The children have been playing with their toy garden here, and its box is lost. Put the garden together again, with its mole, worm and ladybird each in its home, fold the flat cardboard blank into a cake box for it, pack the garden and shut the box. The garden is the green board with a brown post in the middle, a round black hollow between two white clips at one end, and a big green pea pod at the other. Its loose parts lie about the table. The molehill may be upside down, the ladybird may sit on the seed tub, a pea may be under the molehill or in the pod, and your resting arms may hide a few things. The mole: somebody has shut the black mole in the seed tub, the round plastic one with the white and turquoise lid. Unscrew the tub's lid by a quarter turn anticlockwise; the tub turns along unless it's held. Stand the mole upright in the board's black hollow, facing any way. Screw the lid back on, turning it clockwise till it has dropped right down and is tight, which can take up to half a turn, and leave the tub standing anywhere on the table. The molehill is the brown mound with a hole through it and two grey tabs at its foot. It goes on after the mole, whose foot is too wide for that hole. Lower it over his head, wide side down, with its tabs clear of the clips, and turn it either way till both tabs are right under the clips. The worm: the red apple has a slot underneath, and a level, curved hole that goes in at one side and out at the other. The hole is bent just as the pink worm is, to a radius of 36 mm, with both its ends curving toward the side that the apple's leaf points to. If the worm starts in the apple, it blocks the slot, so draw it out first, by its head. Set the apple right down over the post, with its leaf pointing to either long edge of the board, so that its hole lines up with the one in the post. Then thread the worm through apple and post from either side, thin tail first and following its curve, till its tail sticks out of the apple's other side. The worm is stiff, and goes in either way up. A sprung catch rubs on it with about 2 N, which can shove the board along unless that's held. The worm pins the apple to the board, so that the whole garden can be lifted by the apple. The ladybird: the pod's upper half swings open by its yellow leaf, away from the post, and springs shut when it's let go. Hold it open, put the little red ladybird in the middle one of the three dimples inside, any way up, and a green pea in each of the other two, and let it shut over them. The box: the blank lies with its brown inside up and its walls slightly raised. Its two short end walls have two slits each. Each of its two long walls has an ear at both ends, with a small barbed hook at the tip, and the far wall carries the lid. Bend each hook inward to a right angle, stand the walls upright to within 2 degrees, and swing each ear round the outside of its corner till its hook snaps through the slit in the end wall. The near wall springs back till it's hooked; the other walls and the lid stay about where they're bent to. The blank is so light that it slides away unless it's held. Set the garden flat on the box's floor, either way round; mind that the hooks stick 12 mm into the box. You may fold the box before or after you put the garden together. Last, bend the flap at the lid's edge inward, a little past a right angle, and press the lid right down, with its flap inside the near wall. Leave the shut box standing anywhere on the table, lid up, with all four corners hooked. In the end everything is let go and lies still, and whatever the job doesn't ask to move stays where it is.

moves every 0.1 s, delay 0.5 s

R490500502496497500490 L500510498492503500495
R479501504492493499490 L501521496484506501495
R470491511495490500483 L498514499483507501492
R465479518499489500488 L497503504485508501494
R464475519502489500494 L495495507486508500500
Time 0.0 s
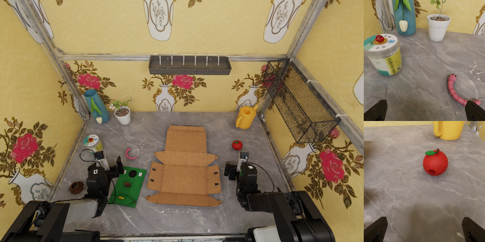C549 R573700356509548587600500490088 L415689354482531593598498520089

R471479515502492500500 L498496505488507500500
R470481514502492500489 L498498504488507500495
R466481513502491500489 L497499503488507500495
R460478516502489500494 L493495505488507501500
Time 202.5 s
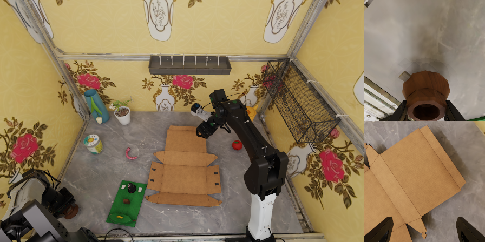C549 R532665383465589529563499578075 L386698300503600497560501580040

R528522504492503500500 L520480509501509501490
R533525504491504501500 L524478513502512501490
R529524503492503501500 L518480511502509502490
R531525502492504501500 L518482509502509501490
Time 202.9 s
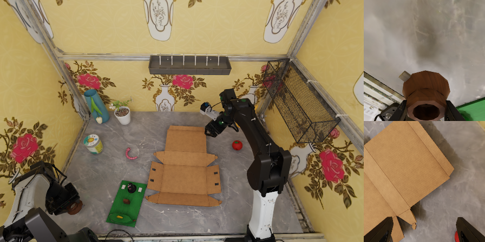C549 R542667386467590528567501575075 L392693303502600497571501570039

R530525501492504501500 L520483510502510501490
R533530500490504502500 L525482512503512501490
R528531499490503502500 L520483511503509501490
R528533497490503502500 L520484510503509501490
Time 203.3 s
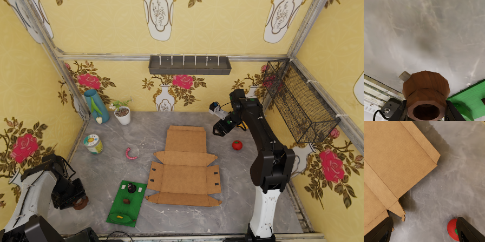C549 R553671387469591527571504571075 L399689307501600497580501560039

R527532496491503502500 L521485511503510501490
R530534495490504503500 L525485513502512501490
R526535494490503503500 L520487511502509501490
R524541493489503503500 L520489511502509500490
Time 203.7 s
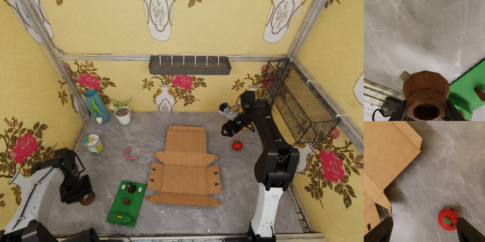C549 R565676388470592525575507566075 L406687310501600497588500548039

R522545491489503504500 L521491510501510500490
R523548491488503504500 L525491512501512500490
R519543493490503504500 L520491512501509500490
R511534495492501503500 L523493513502511500490
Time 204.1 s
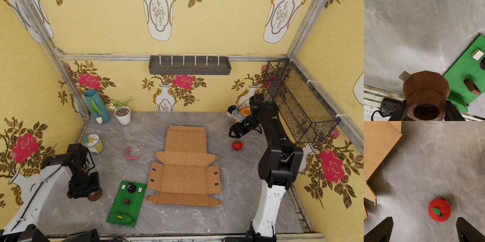C549 R575680388471593523578509561075 L414684313500600499594500534039

R503525495494500503500 L527494515502513500490
R498519496495499503500 L536496519503518500490
R497518496494499503500 L536498521503518500490
R495517496494499503500 L531498520504515499490
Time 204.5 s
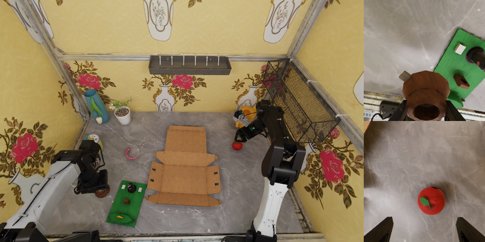C549 R584690387471594518581514557075 L421683316500600499598500521039

R495517496494499503500 L525500518504512499490
R495516496495500503500 L520500516504510499490
R495515496495500503500 L519501514504509499490
R496513497495500502500 L516500514504508499490
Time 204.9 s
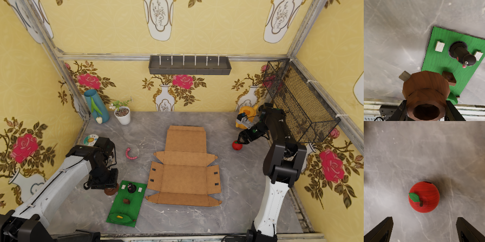C549 R586692386471594517581515556075 L431684319500600497600500502039

R497510497496500502500 L514499513504507499490
R498504498 L512498512504506499490
R499498499 L512498512503505499490
R499495500 L511497512503505499490
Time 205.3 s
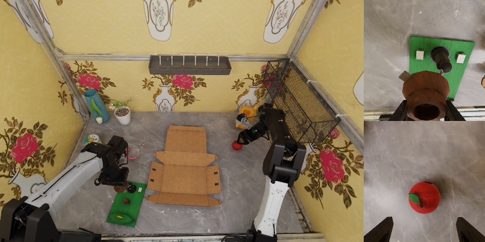C549 R586693386470594516581517556075 L438687322499600498600500491039

R500496500 L510497511503504499490
R500496501 L509496509503504499490
R501496501 L508496507502503499490
R501496501 L506495507502502499490
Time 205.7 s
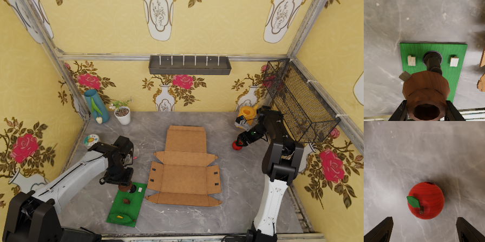C549 R585697385468594512581520555075 L441688323500600498599500484039

R501496501 L505495507
R500496501 L505494507503501499490
R500496501 L504494507503501499490
R500497501 L504494507503501499490
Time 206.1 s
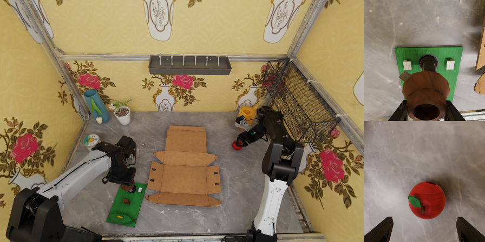C549 R585697385468594512581520555075 L443689324500600498598500481039

R500497501 L503495505
R500497501 L502497503
R500497501
R501498500
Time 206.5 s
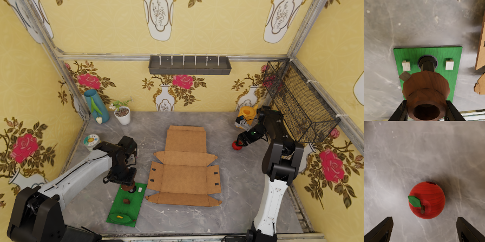C549 R585697385468594512581520555075 L443689324500600498598500481039

hold
hold
R498507504501501499500 L501501499500501499490
R497514508502503499500 L501503499499501498490
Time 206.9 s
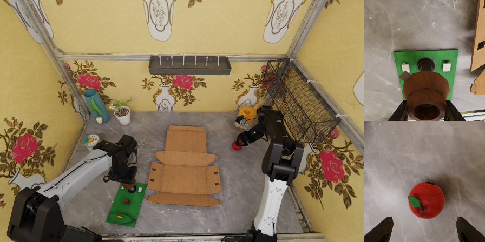C549 R585696386468594513581520556075 L444688326500600500598500480039

R494525508502504499500 L500505498499501497490
R491534506501504500500 L499507496498501497490
R491530505 L498508495498501497490
R493521506 L497508493
R496515506501501499500 L498511497499499498490
R497514503 L500514501501499498490
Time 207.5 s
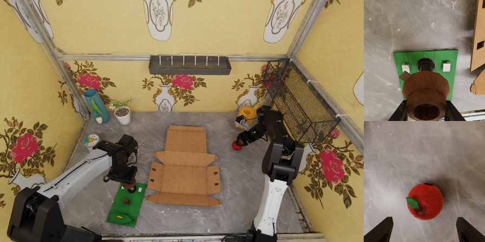C549 R585699386468594514582520554075 L444688326501600500598499479039

R497512500 L499521501
R497513499 L499527500
R498513498 L498529498
R498513498 L498528499499499500490
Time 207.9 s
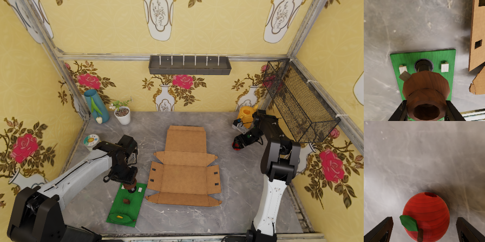C549 R583704387468594515583520552075 L445689326503600500597497477039

R498512498 L499523499
R498512497 L499519500
R498512497 L498517498
R499510498 L498516498
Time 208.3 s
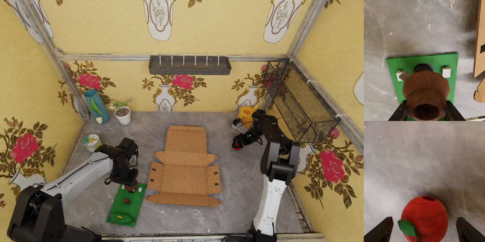C549 R583705388469594516583519552075 L445695326503600501597497477039

R501506500 L497514497
R501505500 L497513496498499500490
R502505499 L497513495
R501505499 L497512494497499500490
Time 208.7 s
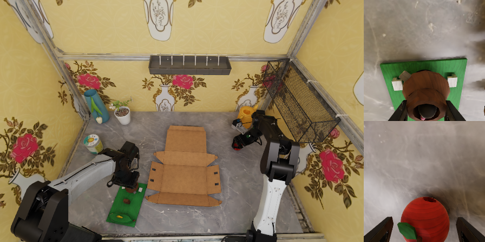C549 R582706387468594515583520552075 L445700326503600501597497477039

R501504499 L496511493497499500490
R501502499 L496509494
L497508494
L497507495
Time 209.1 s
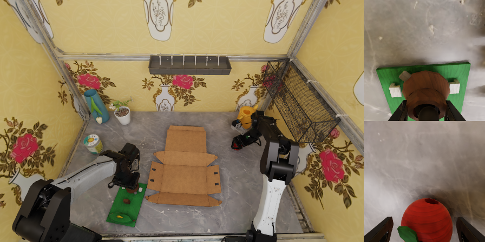C549 R582706387469594515583519552075 L445703326503600501597497476039

L497506495
L497506495
L497506495
L497506495
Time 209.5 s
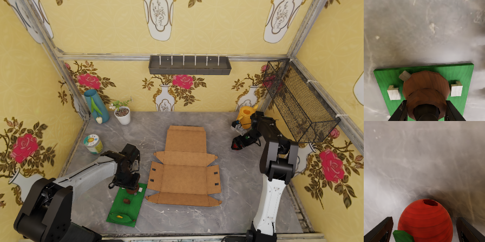C549 R582708387469594514583520552075 L445704326503600500597497476039

L498504496
L499502498
L499502498
L499502498
L499502498
L499502498
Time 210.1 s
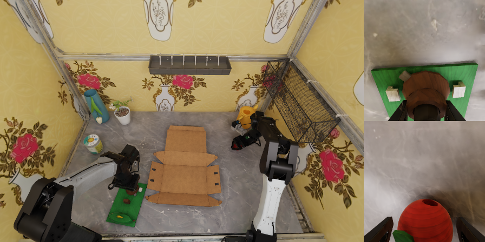C549 R582708387469594514583520552075 L444705325503600499597497477039

L499502498
L499502498
L499502498
L499502498
L499502498
R500499501500500500465 L499502498499499500514
R500499501500500500465 L499502498
R500499501500500500481 L499502498499499501496
R500500500500500500484 L500499500500500500488
R499500500500500500483 L500498501501500500494
R500500499500500500484 L500498501501500500494
R500500500 L500498501501500500494
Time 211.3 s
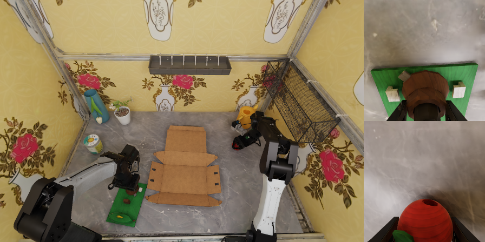C549 R582708387469594515583519552057 L444706324503600498597496478052

L501498501501492500504
L501498502501483500500
L501498501501476500500
L501498501501473500500
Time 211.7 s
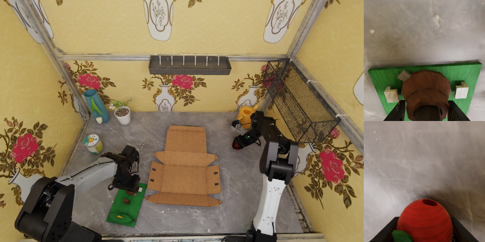C549 R582707387469594515583519552057 L444706324503600498597496478046

R498494497 L501498500501471500500
R496489496499500501490 L501498500501471500500
R496488495 L500498499501478500500
R495484496 L500498499501482500500
R495481498 L500498499501485500500
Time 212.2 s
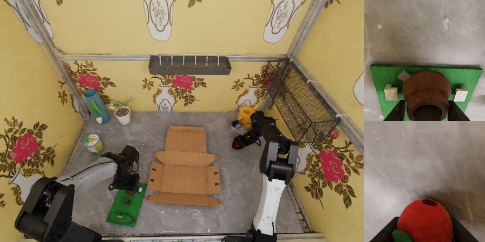C549 R582707387469594515583519552057 L444706325504600499600496495046

R495478500 L501498499501487500500
R495477500 L501498499501488500500
R494476500 L501498499501489500500
R494477500 L501498498500490500500
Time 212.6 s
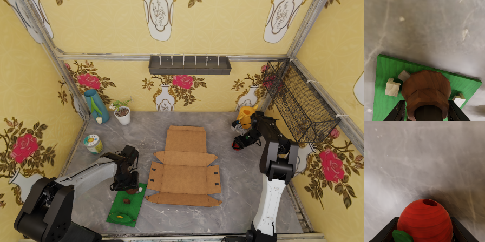C549 R582707386469594513583521551057 L444706325504600500598496518046

R495476501503500499490 L501498499500485500500
R495476502504500499490 L501498499501479500500
R496477502504500499490 L501498499501483500500
R497478503504500499490 L501498498501489500500
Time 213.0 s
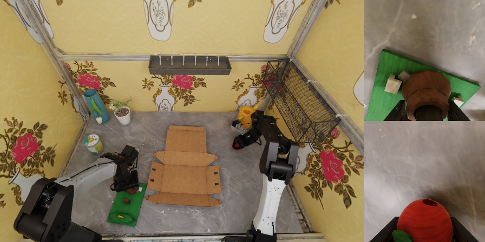C549 R582706386469594512583522551057 L444706325504600500596496529046

R498480502504500499490 L501498498501494500500
R498481502504500499490 L501498498501497501500
R498482502504500499490 L501498498
R498482502504500499490 L501498498
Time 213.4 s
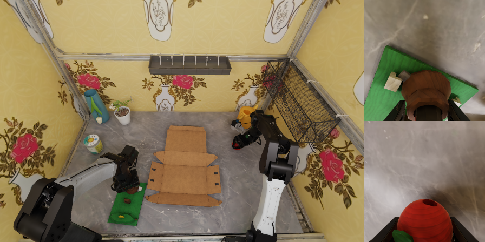C549 R581704385468594511583522551057 L444706325505600501590496543046

R498484501503500500490 L500498498
R498491500 L499498499
R499498499 L499499500
R499502500
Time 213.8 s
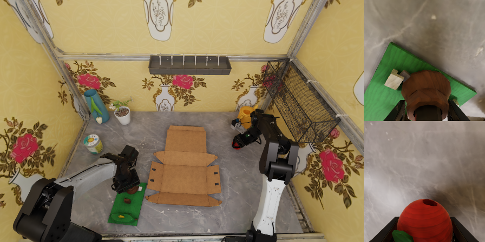C549 R581703386469594512583521551057 L445706325505600501588495547046

R499502500
R499502501
R499502501
R499502501
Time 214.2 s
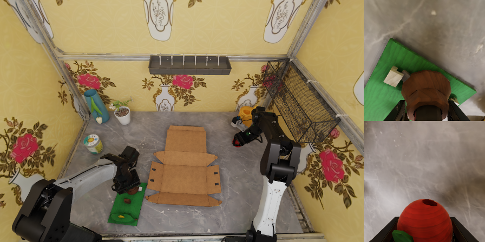C549 R580699386469594515583519552057 L445706325504600502588495548046

R500502501
R500503500
R500503500
R499504500
R499504499
R500503500 L500499501500495500500
R500503500 L500499501500490499500
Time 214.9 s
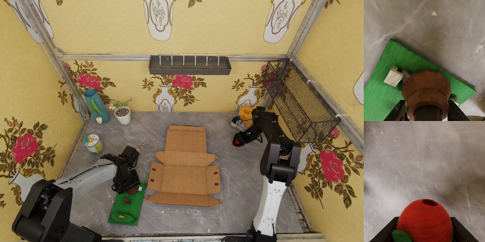C549 R580698386469594515583519552057 L445706325504600502588496548046

R500503500 L500499501500485499500
R499503500 L501500501500482499500
R500503500 L501500501500486499500
R500503500 L502500501500491499500
R500503500 L502500501500495499500
L502500501500497499500
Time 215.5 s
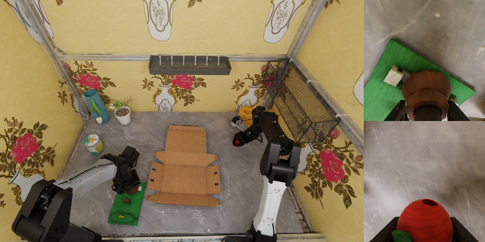C549 R580698386469594515583519552057 L445706325503600502585496553046

L502500501500498499514
L502500501500498499512
L502500501500499499508
L502500501
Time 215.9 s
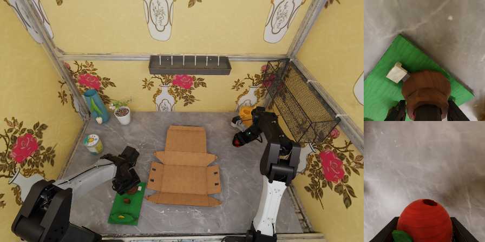C549 R580699386469594514583520552057 L445706325503600502579496561046

L502500501
L502500501
L502500501
hold
